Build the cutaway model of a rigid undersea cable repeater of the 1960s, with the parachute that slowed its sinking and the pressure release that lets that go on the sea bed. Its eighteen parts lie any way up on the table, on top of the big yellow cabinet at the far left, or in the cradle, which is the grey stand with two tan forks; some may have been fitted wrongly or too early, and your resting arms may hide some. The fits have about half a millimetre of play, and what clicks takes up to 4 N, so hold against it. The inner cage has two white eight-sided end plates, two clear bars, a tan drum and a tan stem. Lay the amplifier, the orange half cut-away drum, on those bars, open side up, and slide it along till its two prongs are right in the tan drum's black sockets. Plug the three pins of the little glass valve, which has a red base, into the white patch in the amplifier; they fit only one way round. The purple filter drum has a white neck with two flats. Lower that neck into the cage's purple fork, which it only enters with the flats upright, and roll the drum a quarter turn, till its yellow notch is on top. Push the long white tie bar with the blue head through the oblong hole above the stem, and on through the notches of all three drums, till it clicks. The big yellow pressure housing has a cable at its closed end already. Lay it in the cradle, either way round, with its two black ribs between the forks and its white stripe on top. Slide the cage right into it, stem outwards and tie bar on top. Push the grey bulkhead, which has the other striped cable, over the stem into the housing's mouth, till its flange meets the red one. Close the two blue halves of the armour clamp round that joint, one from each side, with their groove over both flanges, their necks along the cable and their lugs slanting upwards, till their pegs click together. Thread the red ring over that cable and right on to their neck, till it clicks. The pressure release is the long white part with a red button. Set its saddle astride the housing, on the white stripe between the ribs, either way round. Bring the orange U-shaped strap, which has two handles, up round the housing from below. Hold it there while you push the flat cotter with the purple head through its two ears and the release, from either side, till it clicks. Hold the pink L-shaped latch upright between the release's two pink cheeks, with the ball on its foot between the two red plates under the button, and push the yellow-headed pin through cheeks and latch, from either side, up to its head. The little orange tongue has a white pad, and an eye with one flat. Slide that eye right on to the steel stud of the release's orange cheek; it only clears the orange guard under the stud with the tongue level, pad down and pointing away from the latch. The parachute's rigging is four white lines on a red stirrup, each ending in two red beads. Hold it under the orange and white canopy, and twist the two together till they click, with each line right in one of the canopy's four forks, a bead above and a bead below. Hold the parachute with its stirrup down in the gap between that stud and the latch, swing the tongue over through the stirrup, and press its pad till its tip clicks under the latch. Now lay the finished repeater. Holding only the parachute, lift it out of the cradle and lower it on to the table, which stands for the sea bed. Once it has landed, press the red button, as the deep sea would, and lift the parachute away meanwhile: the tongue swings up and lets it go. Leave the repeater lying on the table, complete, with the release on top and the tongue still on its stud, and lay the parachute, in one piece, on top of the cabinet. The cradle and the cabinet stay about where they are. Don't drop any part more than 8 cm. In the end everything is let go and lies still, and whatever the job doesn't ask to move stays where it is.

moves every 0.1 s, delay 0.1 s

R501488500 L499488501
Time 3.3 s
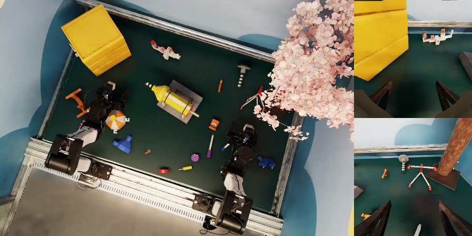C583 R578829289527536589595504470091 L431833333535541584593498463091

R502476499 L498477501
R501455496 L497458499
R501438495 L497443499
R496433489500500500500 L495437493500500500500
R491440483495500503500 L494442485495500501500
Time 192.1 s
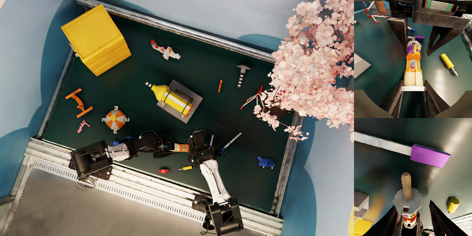C583 R517845259480597512497511401057 L499845263586551498497501400044

R498495509505500500500
R498495508505500500500
R498496507504500500500
R498496505504499500500
R499497504
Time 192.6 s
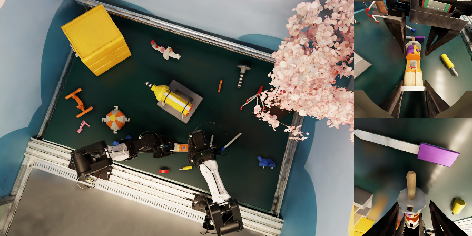C583 R517844260481597515496514401057 L499845263586551498497501400044

R500498502
hold
hold
hold
R500500499499500500460
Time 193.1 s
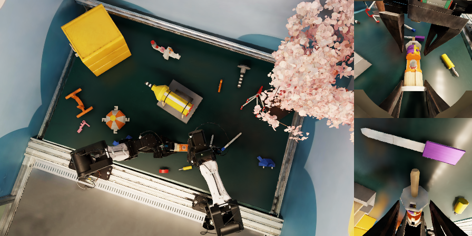C583 R517843262481597517496517402057 L499845263586551498498501400044

R500500499499500500460
R500500499499500500461
R500500499499500500466
R500500499499500500466
R500500499499500500466
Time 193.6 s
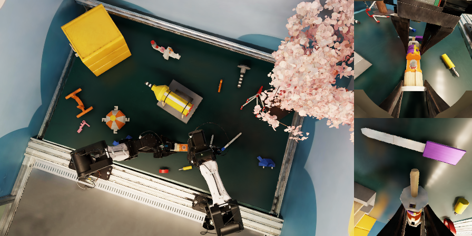C583 R517843262481597518496517402035 L499845263586551499498501400044

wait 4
R501500501494500500490
R501500501488500500490
R501500501483500501490
R501501500480499502490
R501500498479499502490
R500500497478499502490
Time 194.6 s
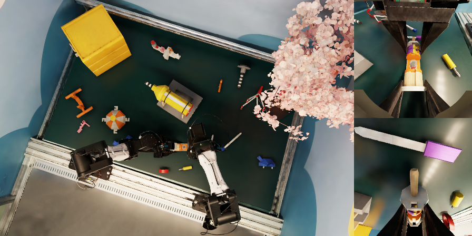C583 R517843262481598504496503400035 L499845264586551500499502400044

R500500496478499502490
R501500496477500502490
R501500496477500502490
R501499496476500502490
R501500495483500502490
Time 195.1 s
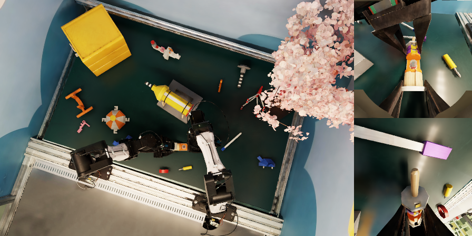C583 R517843263481595474497473404035 L499845264586551500499502400044

R501500495490501502490
R501500494495501502490 L500500498
R501500494495501501490
R501500495496501501490
R501500496496501501490
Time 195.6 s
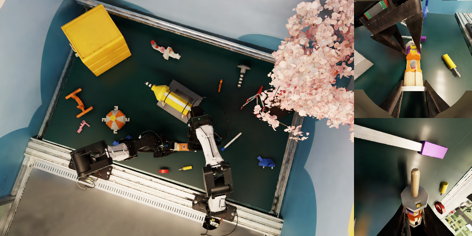C583 R517843263481592465498464407035 L499845264586551500499501400044

R501501497497501501490
R501501498
R500501498
hold
hold
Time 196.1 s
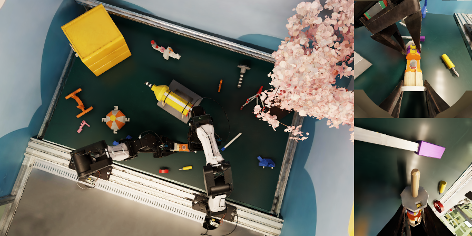C583 R517843262479591464497462407035 L499845263586551499498501400044

hold
R501500500496500500490
R500500500492500500490
R500500500493500500490
R500499499496500500490
R500500499499499500526
R500500499500499500526
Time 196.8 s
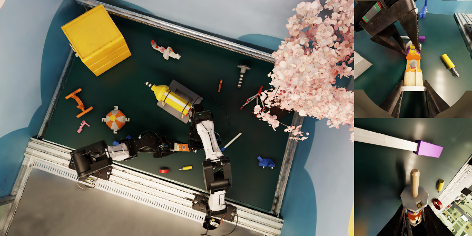C583 R517843262478588458497456410035 L499845263586551499498501400044

R500500499500499500523
hold
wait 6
R503490505
R505480510
R512473512505495499500
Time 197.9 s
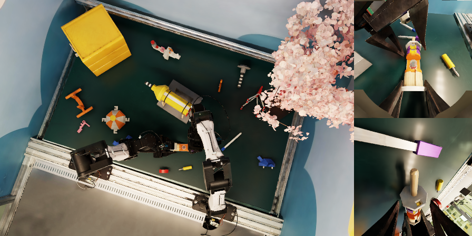C583 R517841262478588457498456410059 L499845263586551499498501400044

R519471510509491499500
R525477500511487497500
R527477498515484497500
R526478497518482496492
R526483498519481496492
